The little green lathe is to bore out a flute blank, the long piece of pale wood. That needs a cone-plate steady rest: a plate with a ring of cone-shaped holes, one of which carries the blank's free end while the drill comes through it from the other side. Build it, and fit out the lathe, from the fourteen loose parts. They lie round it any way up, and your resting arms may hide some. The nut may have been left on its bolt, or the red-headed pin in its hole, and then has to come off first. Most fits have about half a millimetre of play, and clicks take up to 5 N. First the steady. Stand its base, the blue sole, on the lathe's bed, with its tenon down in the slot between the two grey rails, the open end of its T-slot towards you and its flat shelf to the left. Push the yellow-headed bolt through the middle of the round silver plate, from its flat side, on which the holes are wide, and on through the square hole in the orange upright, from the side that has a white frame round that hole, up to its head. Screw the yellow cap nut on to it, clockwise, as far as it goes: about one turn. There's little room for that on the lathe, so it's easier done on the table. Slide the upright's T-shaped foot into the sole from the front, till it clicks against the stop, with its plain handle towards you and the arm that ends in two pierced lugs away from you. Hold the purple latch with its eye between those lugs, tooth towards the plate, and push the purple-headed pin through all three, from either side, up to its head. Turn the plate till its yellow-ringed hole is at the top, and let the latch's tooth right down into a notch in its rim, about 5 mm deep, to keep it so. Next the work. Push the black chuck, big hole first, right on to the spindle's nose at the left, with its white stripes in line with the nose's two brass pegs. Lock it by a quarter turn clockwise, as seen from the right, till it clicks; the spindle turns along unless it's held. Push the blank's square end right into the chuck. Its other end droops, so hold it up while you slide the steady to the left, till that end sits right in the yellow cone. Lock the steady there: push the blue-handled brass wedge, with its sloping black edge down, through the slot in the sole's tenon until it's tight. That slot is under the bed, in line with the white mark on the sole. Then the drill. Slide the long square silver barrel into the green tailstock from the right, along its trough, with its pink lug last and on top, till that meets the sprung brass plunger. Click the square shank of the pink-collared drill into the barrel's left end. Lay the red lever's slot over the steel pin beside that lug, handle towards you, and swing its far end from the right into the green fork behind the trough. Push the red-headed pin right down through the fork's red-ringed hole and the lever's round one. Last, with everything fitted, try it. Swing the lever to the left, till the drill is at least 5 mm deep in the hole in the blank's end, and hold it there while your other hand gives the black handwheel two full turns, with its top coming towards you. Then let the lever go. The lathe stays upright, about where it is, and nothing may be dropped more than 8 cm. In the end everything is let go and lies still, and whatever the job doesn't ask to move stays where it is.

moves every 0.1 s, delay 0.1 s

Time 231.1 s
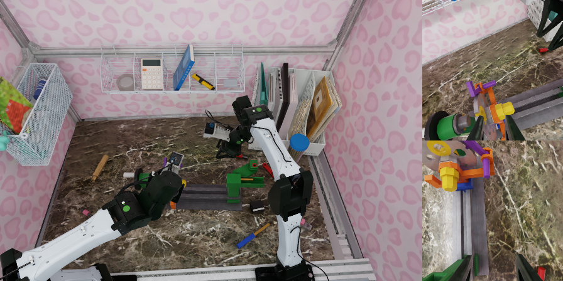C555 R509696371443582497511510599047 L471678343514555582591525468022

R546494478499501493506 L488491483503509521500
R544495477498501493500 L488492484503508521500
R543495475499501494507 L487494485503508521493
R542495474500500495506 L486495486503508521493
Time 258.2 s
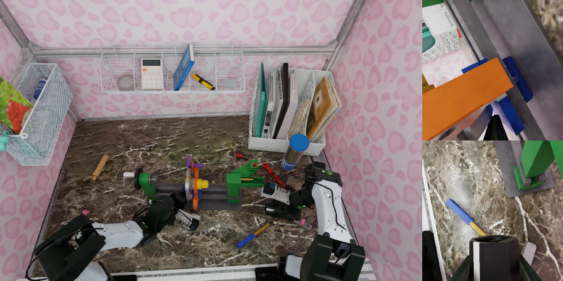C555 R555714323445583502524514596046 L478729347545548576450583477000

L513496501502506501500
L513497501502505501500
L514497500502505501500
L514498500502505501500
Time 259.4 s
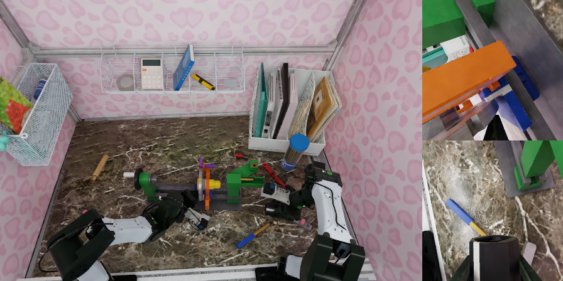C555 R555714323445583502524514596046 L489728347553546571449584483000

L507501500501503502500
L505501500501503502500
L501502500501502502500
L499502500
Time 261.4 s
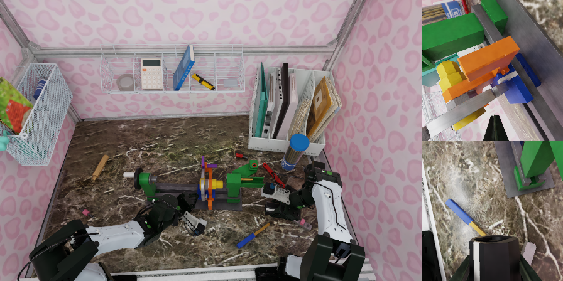C555 R555714324445583502524514596046 L489720342560542568452587489000

L462484514490482494514
L463483519488480492507
L468486518490482493500
L468479519490481491500
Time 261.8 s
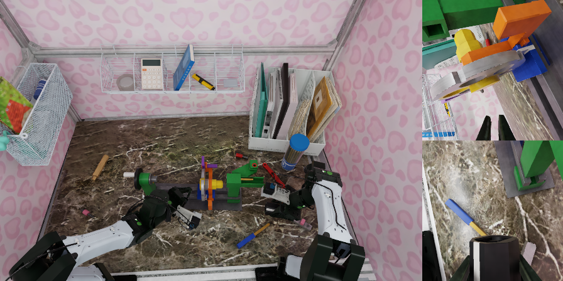C555 R555714324445583502524514596046 L482712345556542571461590478007

L466478519489481490500
L468483517490482492500
L465479518491481490506
L463480517490481489506
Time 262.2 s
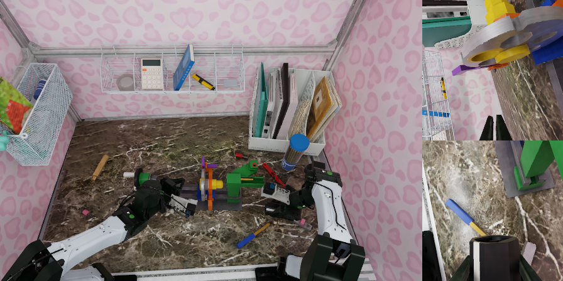C555 R555714324445583502524514596046 L477704350552541575474591468006

L465485515491482491500
L463480516491481490500
L461479515490481489500
L463483513491482491500
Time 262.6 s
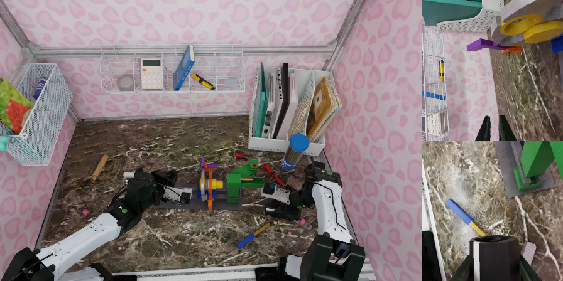C555 R555714324445583502524514596046 L470698355548541578488591460010

L460481513491481489508
L458482512490481488508
L461486510491483491500
L458483510492481490500
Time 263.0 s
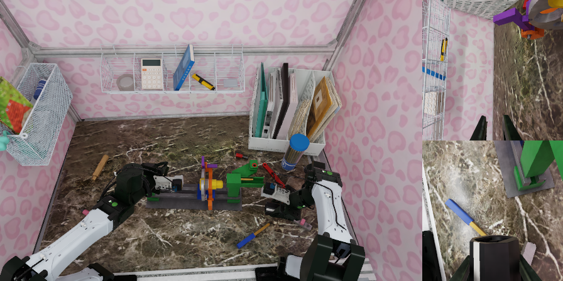C555 R555714324445583502524514596046 L461692359542541581504588453018

L457483508491481488500
L460486507492482490500
L456484507492481489500
L455484506491481488500
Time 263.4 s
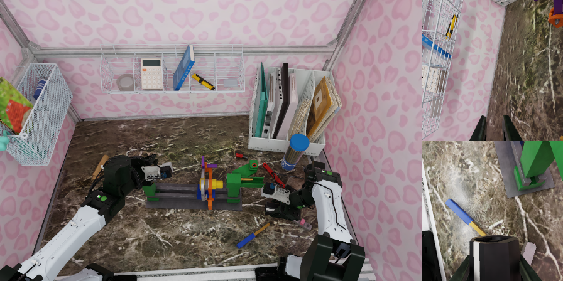C555 R555714324445583502524514596046 L452686363537541583520584450018

L458487504492483490500
L456486504492482489500
L455487502492482488500
L457489502492483489500
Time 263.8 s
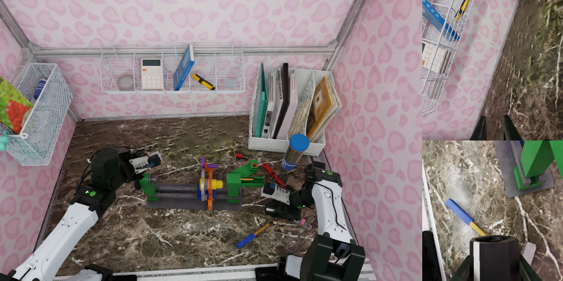C555 R555714324445583502524514596046 L443681366531542585535578448018

L455486500493483488500
L455486498492483487500
L458487497493484489500
L458483492494483487500
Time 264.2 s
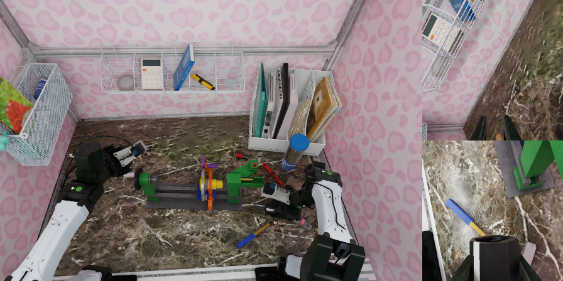C555 R555714324445583502524514596046 L431676368526543587551570450018

L459482487493483486500
L464486486494484489500
L465490485491483488500
L466499483487483487500
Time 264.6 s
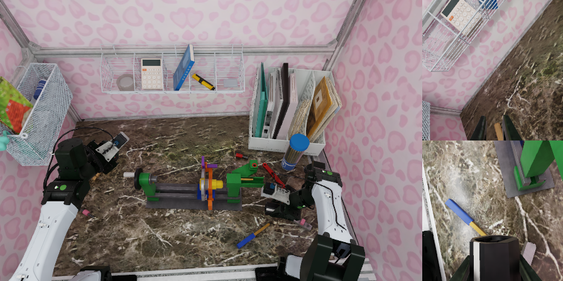C555 R555714324445583502524514596046 L422670367521543588565561454018

L465507483483480486500
L469512483481479485500
L477518483479479484505
L479522484478478484505
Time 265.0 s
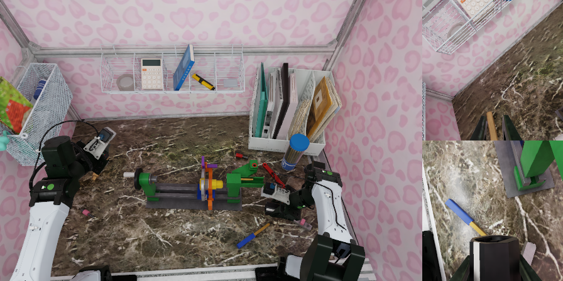C555 R555714324445583502524514596046 L416668364517549585578546458019

L481522483478477484505
L482521483478476485500
R493501506501496493490 L483520482478475486500
R485500511502492487490 L484520482478475486500
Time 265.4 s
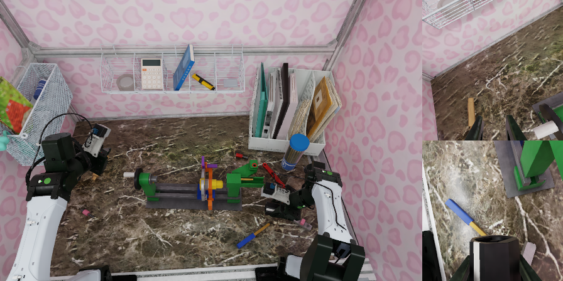C555 R554714324445584502524514596046 L415671362517560578589524462024

R475492509504491483490 L486520482479476488505
R472484505505495482490 L488519482480478490505
R475480501506499483490 L489517483483480492500
R474477500508502486490 L489516483483481493500
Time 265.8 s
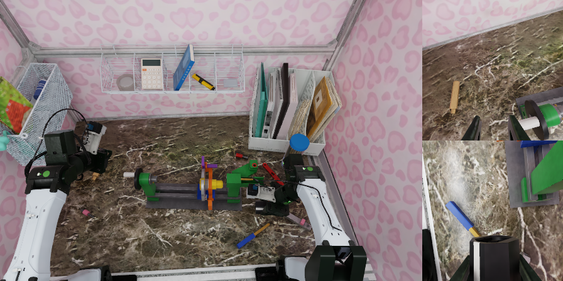C555 R544712324457590498511507599046 L416674360516569570596504474029

R473478500509503488490 L490516483484481494500
R471478500510503489490 L491515484484482494500
R468478504513504493490 L492515484484482494506
R467479508515504496490 L491515484483482494505
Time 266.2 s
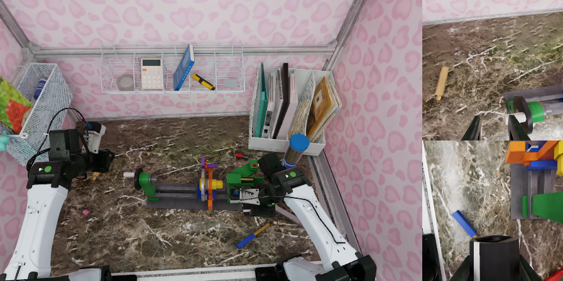C555 R533705321467594503505499600046 L417677357518575564598490484030

R466480511516504498490 L492514484483482494500
R462480516517504501490 L493515483483483494500
R459480520518503504490 L494515482483483494500
R457483523518503506490 L495515482483484494500
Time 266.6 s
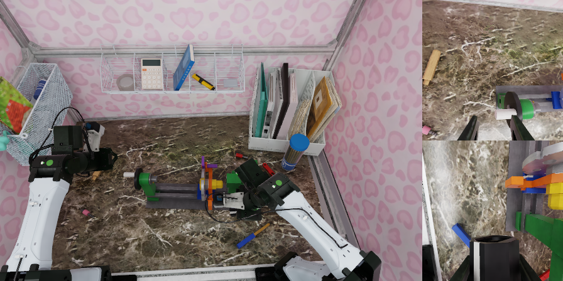C555 R522700320469594512501488599046 L419679356519580556598479497034

R455485525518503507490 L496514482483485494505
R452485526519502508490 L497514482483485494505
R451484527519501510490 L497514482483485494500
R449484528520501511490 L497514482483485494500
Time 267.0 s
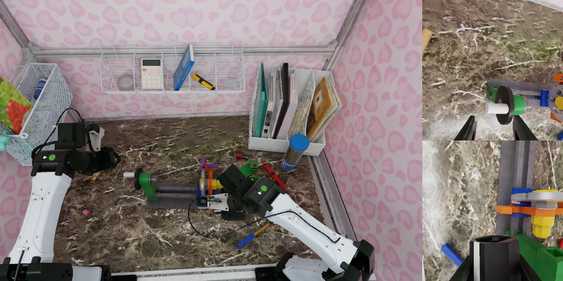C555 R509699322466592521498477597046 L421681354522584549595469509038

R448484529520501512490 L496513482483485494500
R447485528520501513490 L495513482483485494500
R447487529520501513490 L495513482483485494505
R447488531520501513490 L495513482482485493505
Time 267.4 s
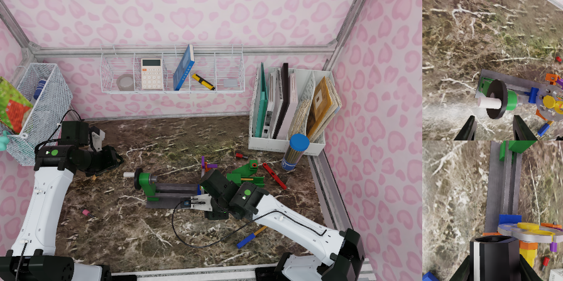C555 R495699325459586531496464593046 L424683353527587541590461522040

R448491530520501513490 L495513483482485494500
R451495533521501512490 L494512483482485494500
R453497535522502512490 L492512483482485494500
R455496536523502512490 L491511483482485494500
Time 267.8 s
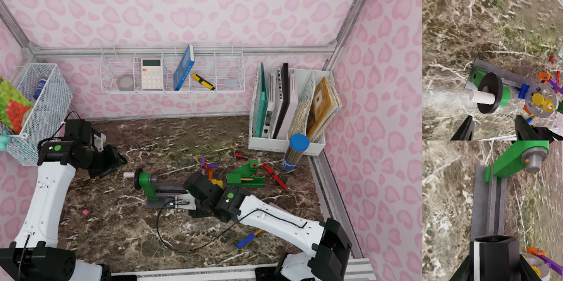C555 R481702331452578540497453588046 L426685352534588534582455535043

R459497541524502511490 L491511483482485493500
R465496543525503510490 L491511483482485493500
R470494543525504509490 L491511483483486494500
R479488534521504508490 L491509484486488497500
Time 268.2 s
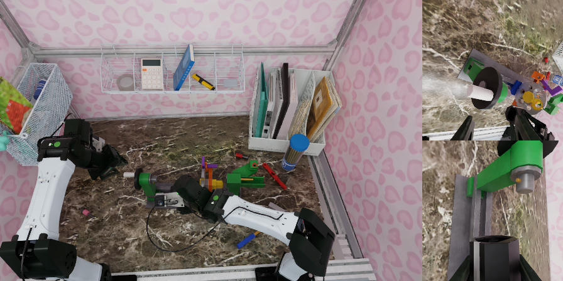C555 R471708339449569551499440580046 L427687351541587528573451548043

R482485531519504508490 L491508485486489498500
R484483528517505507490 L490509485486489497500
R484487527516505506490 L489509485485489497500
R486489525514505505490 L489510485486490498500
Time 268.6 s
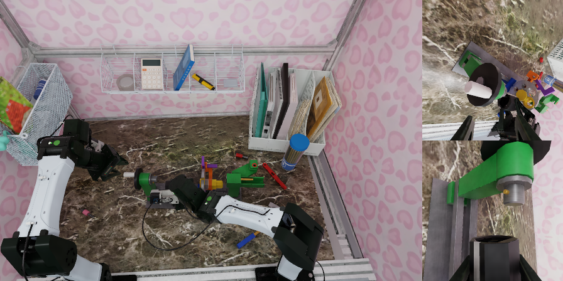C555 R466710346448562559501431572046 L428687351545586525565449556043

R487485523513505506490 L490509485487491499500
R489480520512504507490 L490508485489492500500
R490476517511504508490 L489509485485489497500
R492475514510503508490 L489511485482486493500
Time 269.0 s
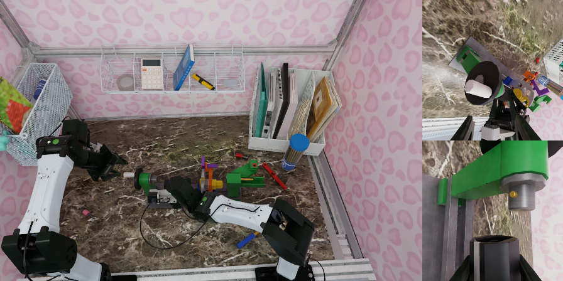C555 R464713349450559563501428569046 L428688350549584523559448562043

R493476513509503507490 L488512486478483490500
R494478512508503507490 L489512486477482488500
R494479511507503506490 L489511486477481487500
R494481510506503506490 L490509485478481486500
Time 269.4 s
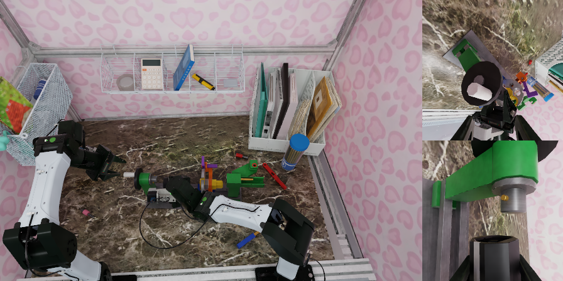C555 R464711350449557565502426567045 L426689352557579521544449574043

R495484508505502505490 L492508484481486490500
R497491505503501503490 L494510482484491494500
R498497502 L496511482486495498500
L495511481487496500500
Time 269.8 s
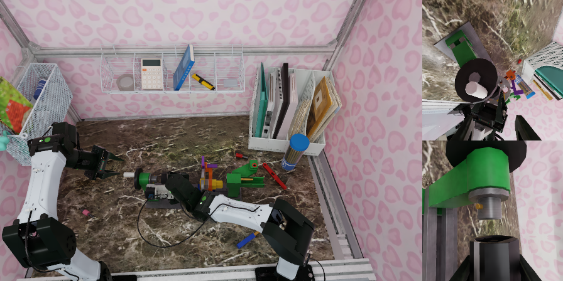C555 R462707352448551569507423563045 L425688352564574523530449581043

L494512481487496501500
L493512481487496502500
L494510483489497502500
L495507487492498503500
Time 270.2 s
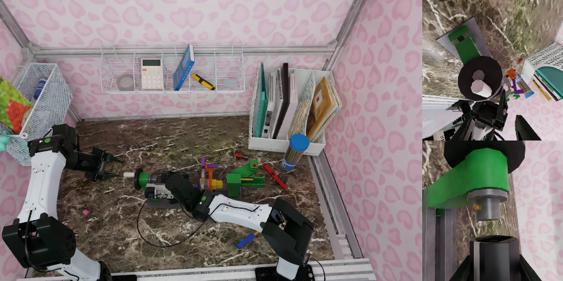C555 R462707352448551569508423563045 L425690350565574520527454584043

L496505491495499503500
L497503495498500502500
L498501498
hold
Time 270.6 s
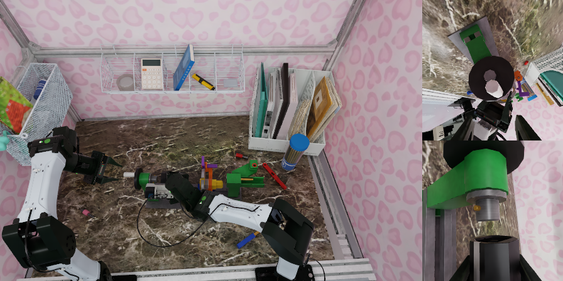C555 R462707352448551569508423563045 L424691348564576516526459588043

hold
hold
hold
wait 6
R498500499 L500501501497495495500
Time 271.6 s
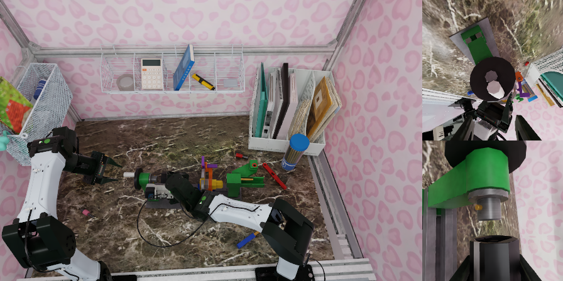C555 R462707352448551569507423563045 L424691348563576516526460588043

R495500498 L500504503494490491500
R494500498499499500490 L501507504491485486500
R493500498 L503507507490483483500
R493501497499498499490 L510507508493487487500
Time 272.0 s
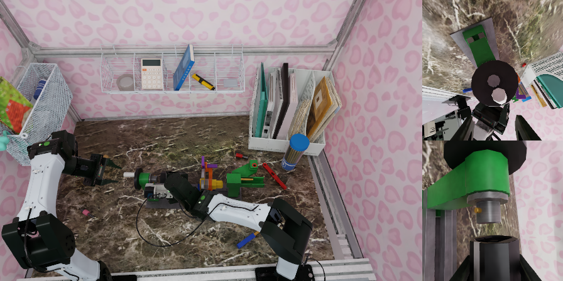C555 R461707352448551568507423563045 L423695347567573517517464592043

R493501496 L515505509497492491500
R493502495 L516502509500495494500
R495501495 L516500508501497496500
R496501495 L514499507501498497500
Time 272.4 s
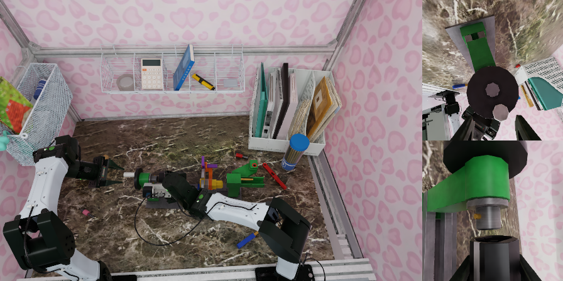C555 R460707353448552568506423564045 L425698349570569519506468594043

R497500496 L512500506501498497500
R497500496 L511500504500499497500
R497500496 L511500504500499497500
R498500496 L512500504501499497500
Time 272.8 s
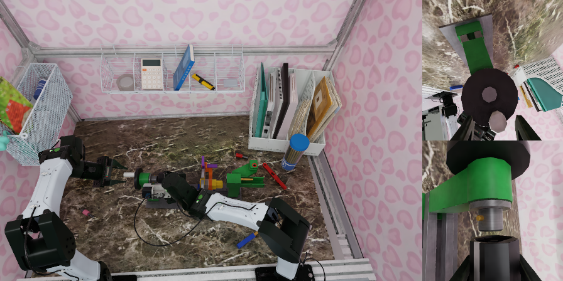C555 R459707352448552567506423564045 L427700350570568520505467594043

R499500498 L511501503500499497500
L509499502
L507496503
L506495502
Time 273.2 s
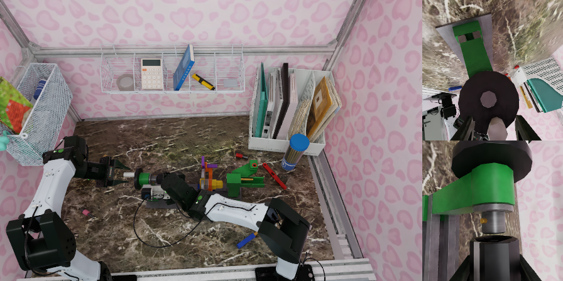C555 R459707351447552567505423564045 L429701351570568520505467594043

L506495501
L506495500
L506495500
L506496500
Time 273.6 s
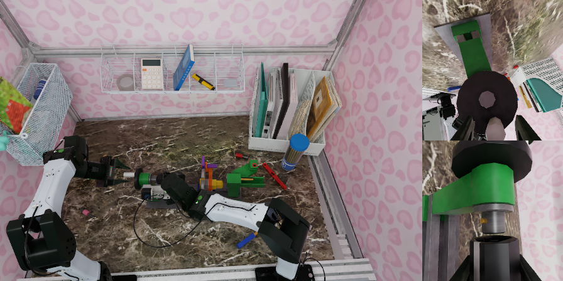C555 R459707351447552567505423564045 L429701351571568520505467594043

L504496500
L502497500
hold
hold
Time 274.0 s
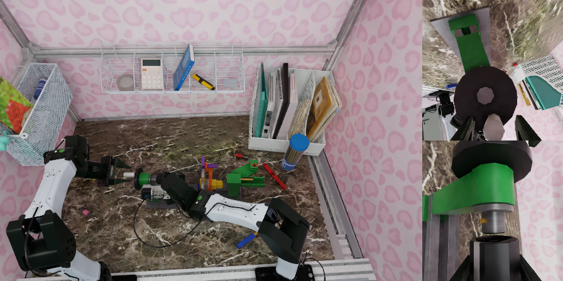C555 R459707351447552567505423564045 L430700351572566521504467594043

hold
hold
R500500499499501500490 L499500500500500500460
R499500499499502500490 L499501500500500500460
R499500498498504500490 L499500500500500500478
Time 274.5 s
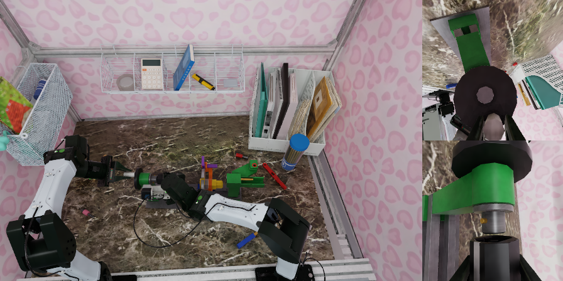C555 R459707351448553567505423564045 L430700351572566521504467594020

R498499498498505500490 L500501500500500500484
R498499499498505501490 L500500500500500500484
R499500499498506501490 L500500500500500500484
R498502500498505500490
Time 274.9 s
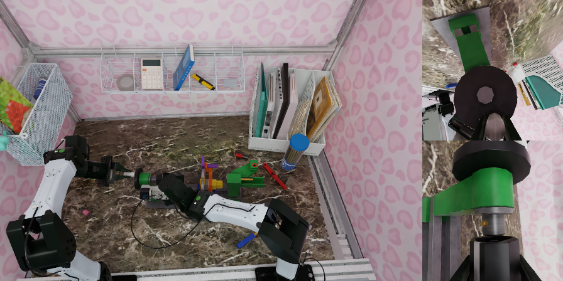C555 R458707350449553567506424565045 L430700351572566521504467594017

R496502501499504500490
R494501502
R494501502
R494499501
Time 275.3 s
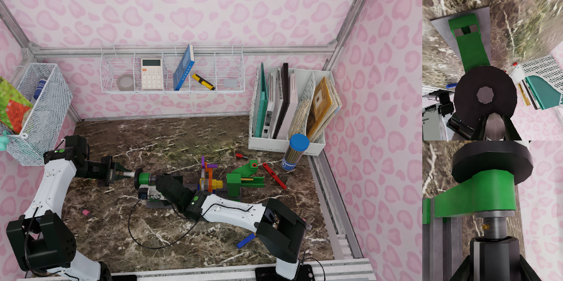C555 R457707350451554568508425565045 L430700351572566521504467594017

R494498500500501501490
R494497499500501502490
R494497499500500503490
R495496501
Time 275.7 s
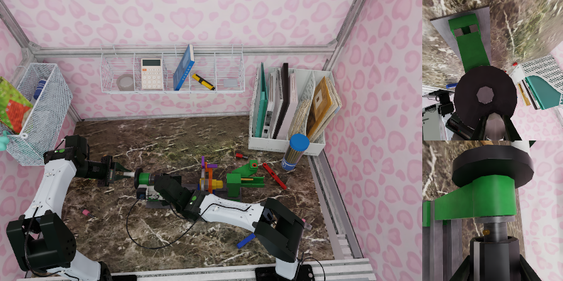C555 R456707350451554568507425565045 L430700351572566521503467594017

R496496503
R496495504500501503490
R496495505501502503490
R496495506501501503490
R497494507501501503490
R497494507501501503490
R496493508501500503490
R495494506501499503490
R494494505501498503490
R493495504501496503490
R493495503501496503490
R493495503501495502490
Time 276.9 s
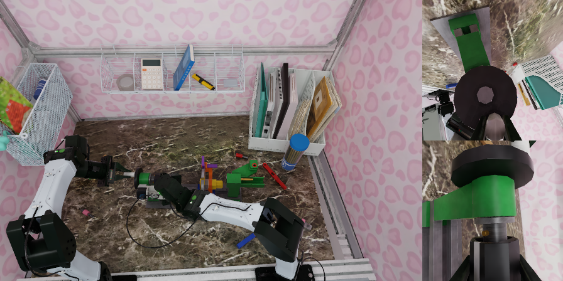C555 R456707351450554567507425566045 L430700351572566521503467594017

R492495502501495502490
R493497502501496501490
R493499502501498501490
R494499503
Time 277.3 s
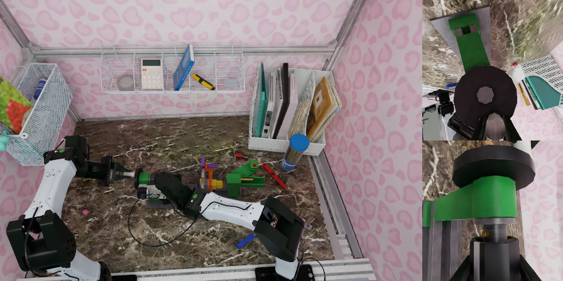C555 R456707351449555566505425566045 L430700351572566521503467594017

R494499503
R495499503
R496499502
R496499502
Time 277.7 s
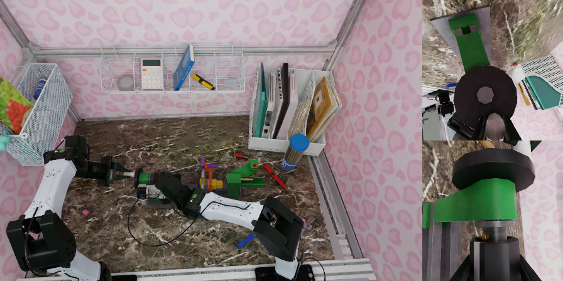C555 R455708351448554566505425566045 L430700351572566521503467594017

R497499502
R498499502
hold
hold
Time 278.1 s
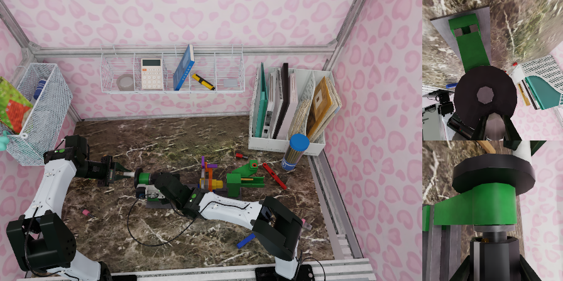C555 R454708351447554565505425566045 L430700351572566521503467594017

hold
R498499500
R496498500499500500490
R495498500498500501490
R496499500
R497498500498500501490
R497498500
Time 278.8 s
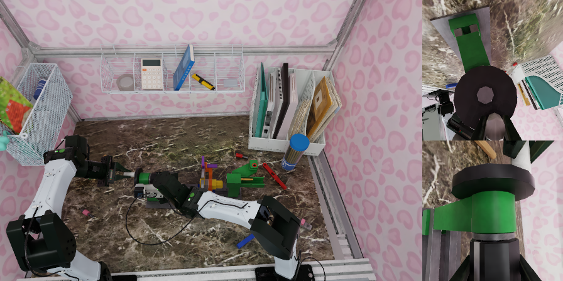C555 R453707352446554564504425566045 L430700351572566521503467594017

R497498499497500501490
R495497499497501502490
R496497500498501502490
R496497500498501503490
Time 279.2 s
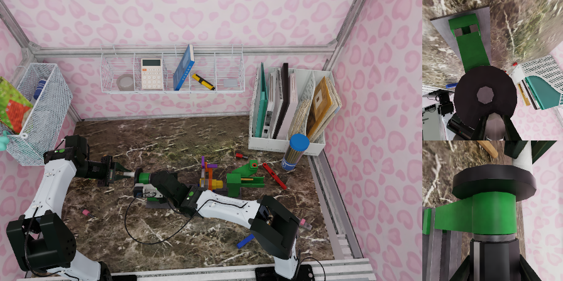C555 R453707352447556564503426567045 L430700351572566521503467594017

R496497500499501503490
R496497500499501503490
R496497500499500503490
R496497500499500503490
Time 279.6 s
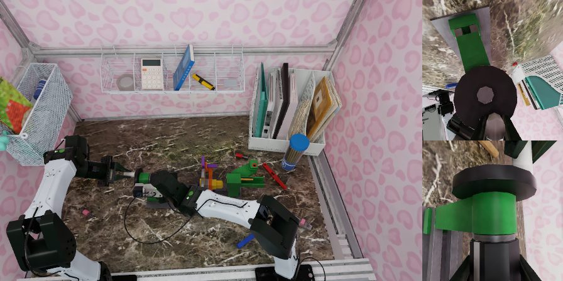C555 R452707352447557563503427568045 L430700351572566521503467594017

R496497500499500503490
R496497500
R496497500
R496497500
